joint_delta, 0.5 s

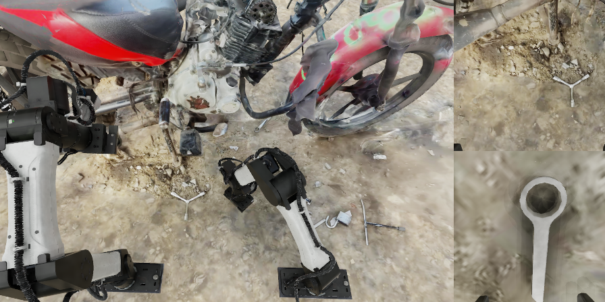R joints 36 142 75 -24 -1 80, 303 -59 22, -2 0 -100, -70 -71 1, 57. L joints 12 78 98 -83 7 11, 282 321 490, 48 -2 -88, -1 -100 2, 94. Camera -84 -5 1048, 53 0 -85, 3 -100 2

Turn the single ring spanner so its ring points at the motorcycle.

R500524509518506504501
